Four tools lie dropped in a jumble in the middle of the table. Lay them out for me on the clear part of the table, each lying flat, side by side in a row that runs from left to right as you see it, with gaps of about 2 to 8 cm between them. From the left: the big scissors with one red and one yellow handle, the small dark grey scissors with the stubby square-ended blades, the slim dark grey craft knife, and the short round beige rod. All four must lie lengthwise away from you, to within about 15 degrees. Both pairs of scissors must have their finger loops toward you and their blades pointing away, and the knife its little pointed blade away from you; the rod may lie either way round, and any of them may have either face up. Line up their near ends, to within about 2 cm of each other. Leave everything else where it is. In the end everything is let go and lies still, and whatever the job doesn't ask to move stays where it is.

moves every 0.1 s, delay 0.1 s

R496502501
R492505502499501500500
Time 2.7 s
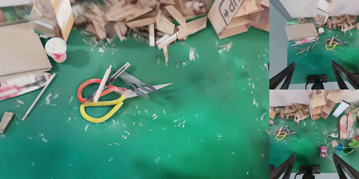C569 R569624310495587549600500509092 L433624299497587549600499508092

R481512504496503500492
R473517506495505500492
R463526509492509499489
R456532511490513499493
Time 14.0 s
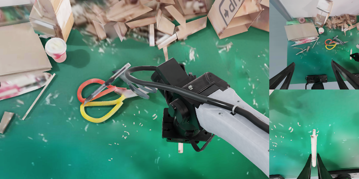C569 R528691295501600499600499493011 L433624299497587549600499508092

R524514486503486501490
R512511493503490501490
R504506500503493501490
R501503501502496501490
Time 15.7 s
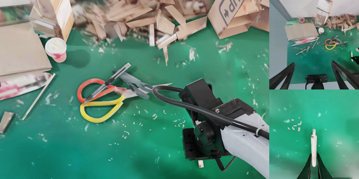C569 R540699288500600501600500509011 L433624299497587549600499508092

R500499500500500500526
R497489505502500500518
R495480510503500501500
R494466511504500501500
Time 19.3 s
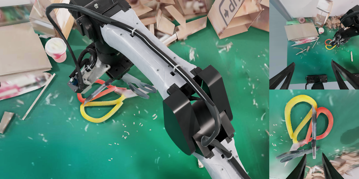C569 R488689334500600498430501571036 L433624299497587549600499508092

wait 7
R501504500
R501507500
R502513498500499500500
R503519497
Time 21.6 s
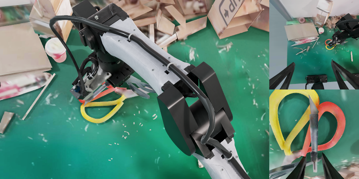C569 R488699333500600498430502572036 L433624299497587549600499508092

R501494501
R500495501
R500496501
R500496501
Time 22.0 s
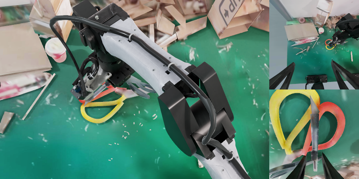C569 R488698333500600498430502571036 L433624299497587549600499508092

R500498501
hold
hold
hold
R499499500500500501470
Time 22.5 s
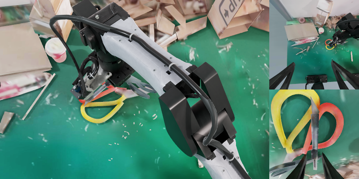C569 R488697333500600499430501571036 L433624299497587549600499508092

R499499500500500501470
R499499500500500500487
R500500500500500500494
R497493504501500501494
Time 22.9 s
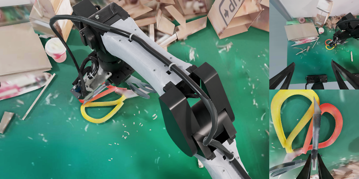C569 R488697333500600499430501571013 L433624299497587549600499508092

R495488506503501503494
R495483506503500502490
R497481503
R502476497501500501490
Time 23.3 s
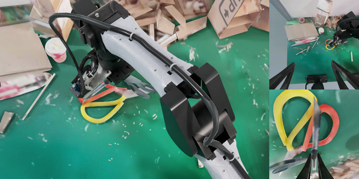C569 R488695333499600499429500571013 L433624299497587549600499508092

R507474491500501501490
R512475485
R516481480499500500490
R512492485
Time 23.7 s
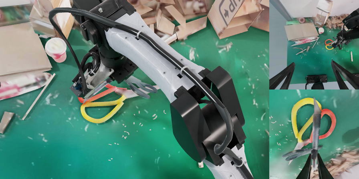C569 R490687330499600500429500571013 L433624299497587549600499508092

R505500494
R501504498
R501505499
R501505499
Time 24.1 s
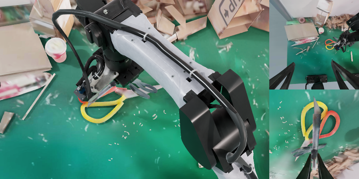C569 R492684327500600499429500571013 L433624299497587549600499508092

R501505499
R500503500
R500502500
R500502500
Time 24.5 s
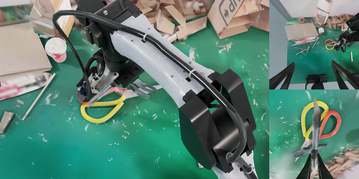C569 R493685327500600499429501571013 L433624299497587549600499508092

R500502500
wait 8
R502498497500506499490
R505495494500512499490
R511489486500528499490
R517480480501542500490
R523476474503557501490
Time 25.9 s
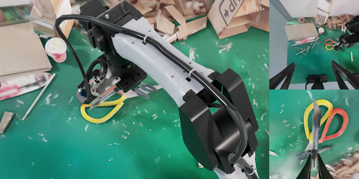C569 R496687323502600495440505580013 L433624299497587549600499508092

R527479470504567501490
R531486465503574500490
R533492463502577499490
R533495462501579499490
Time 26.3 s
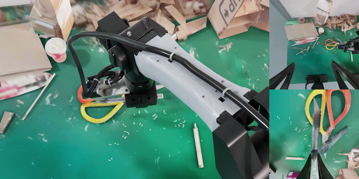C569 R505682312501600497496503600013 L433624299497587549600499508092

R533497464502580500490
R532505466502580500490
R531513466502580500490
R526522470501572500490
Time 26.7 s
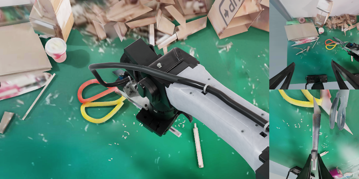C569 R517684300500600498566501575013 L433624299497587549600499508092

R522527474500565500490
R514525484500549500490
R510522490500535500490
R504516498501521500490
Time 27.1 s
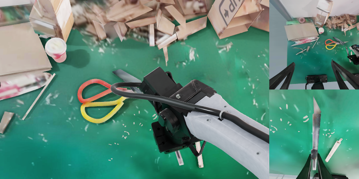C569 R524693292500600498595500530013 L433624299497587549600499508092

R502513500501512500490
R501509501501507500490
R502508500500505499490
R502506500500504498490
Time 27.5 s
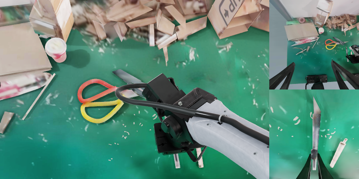C569 R525698291498600499599502515013 L433624299497587549600499508092

R502504501500503498490
R502503500500502498490
R502503500
R502503501
R501503501
R501502501
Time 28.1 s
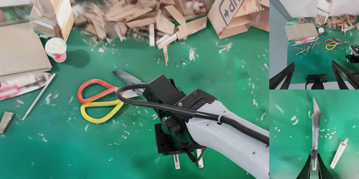C569 R525699291498600499599502514013 L433624299497587549600499508092

hold
hold
hold
R500500501501500499526
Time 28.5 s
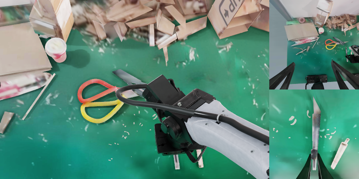C569 R525699291499600499599501512013 L433624299497587549600499508092

R500500501501500499526
R497490506502500501518
R494479511503500502500
R493463511504500502500
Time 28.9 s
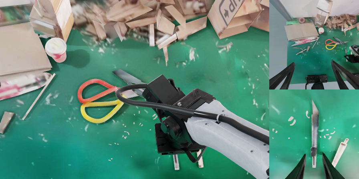C569 R525698291499600499599501512038 L433624299497587549600499508092

R493451509504499503500
R491449515505493503500
R487453523505487503500
R479469539504473502510
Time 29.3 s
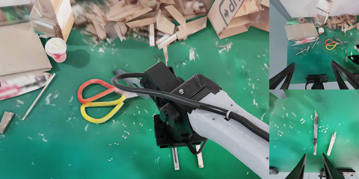C569 R524688292500600498599500512039 L433624299497587549600499508092

R473484552502462500510
R471496560501454498512
R471499562501450498508
R473498557502451500509
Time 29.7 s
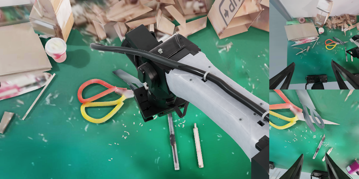C569 R513681310499600500589501545054 L433624299497587549600499508092

R476499551502453501506
R486504532501466500500
R493509518501477500500
R499509507500487500500
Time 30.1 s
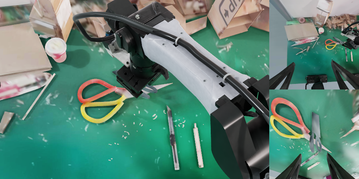C569 R505684324499600500565501576061 L433624299497587549600499508092

R499507505500492501500
R500504503500495501500
R501503501500497500500
R502502500
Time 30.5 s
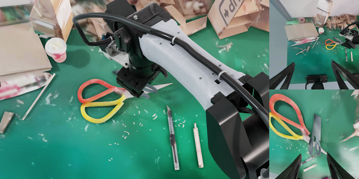C569 R505685325499600501559500580061 L433624299497587549600499508092

R502503500
R502503499
R502503499
R502502499
R502502500
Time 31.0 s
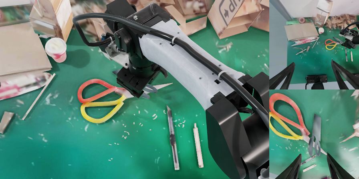C569 R505685325499600501559500581061 L433624299497587549600499508092

R501501500
hold
hold
hold
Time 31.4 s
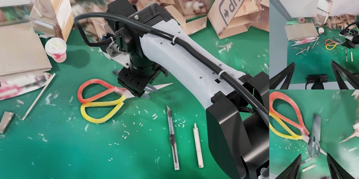C569 R505686325499600500558500582061 L433624299497587549600499508092

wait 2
R500504499503500503500
R500508499506500505500
R501510497507500506500
R500502499510500507500
R498497501509500506500
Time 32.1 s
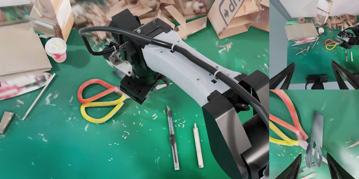C569 R506694325498600503558499581061 L433624299497587549600499508092

R498497501505500504500
R498495502503500503500
R497493503503500503500
R498492503503500503500
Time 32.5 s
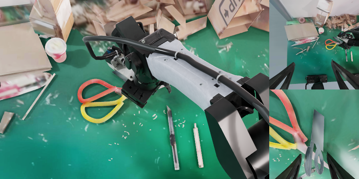C569 R506697325494600508558497581061 L433624299497587549600499508092

R497491502503500503500
R498490502502500502500
R497489502502500502500
R497489502503500503500
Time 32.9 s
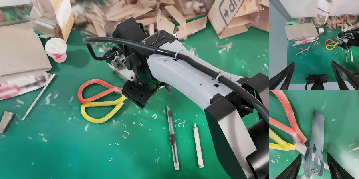C569 R506698325494599508558497581061 L433624299497587549600499508092

R497489503503500503500
R497489502502500502500
R497490502
R497493502
R498495501
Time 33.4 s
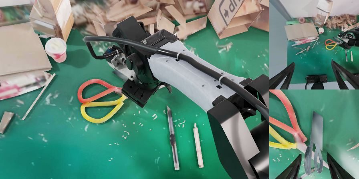C569 R506696325493599510558496581061 L433624299497587549600499508092

R498496501
R498497501
R498498501
R498498502
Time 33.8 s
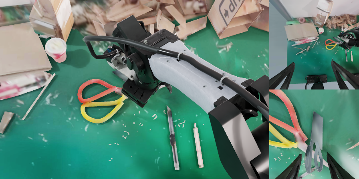C569 R506695325493599510558496581061 L433624299497587549600499508092

R498498501
hold
hold
hold
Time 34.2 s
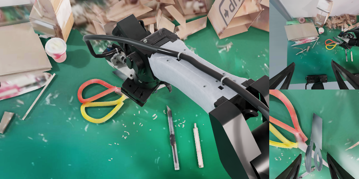C569 R505695325492599510558496581061 L433624299497587549600499508092

R500500500500500500470
R500500500500500500470
R500500500500500500486
R500500500500500500491
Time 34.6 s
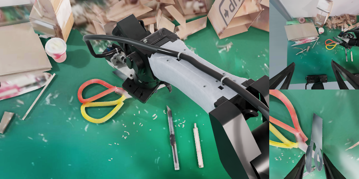C569 R505695325492599510558496581041 L433624299497587549600499508092

R497492504502500501491
R495485508503500502491
R496477507503500502490
R498473504
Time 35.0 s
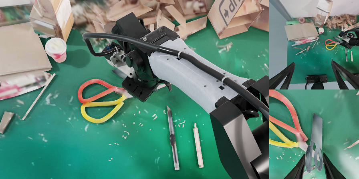C569 R505693326492599510558496581041 L433624299497587549600499508092

R500474499501500500490
R501477498500500500490
R500485500
R499492502
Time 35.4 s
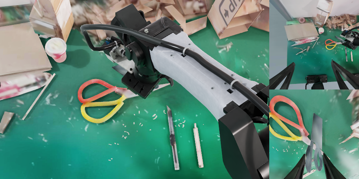C569 R506686325493599509558497581041 L433624299497587549600499508092

R498495502
R499496502
R499495502
R499495502
R499496502
R499496502
R499498501
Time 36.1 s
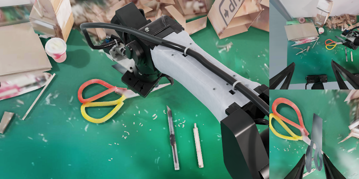C569 R505685325492599510558497581041 L433624299497587549600499508092

hold
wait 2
R500500490501507502490
R500499480502514503490
R503505456503528505490
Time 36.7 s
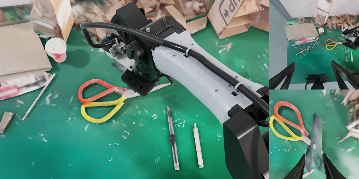C569 R505684325491599512561496579041 L433624299497587549600499508092

R502513435503538507490
R505526421502546507490
R509534421503551506490
R512538431504553504490
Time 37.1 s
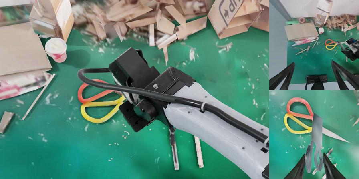C569 R504685304484596522582501557041 L433624299497587549600499508092

R515538440506553502490
R515532466506542500490
R516526486506532499490
R514519500506520498490
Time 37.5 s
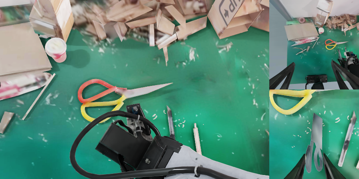C569 R504694284490595529598504521041 L433624299497587549600499508092

R515517501505512496490
R515516500503507494490
R514515500502504493490
R513514500502502493490
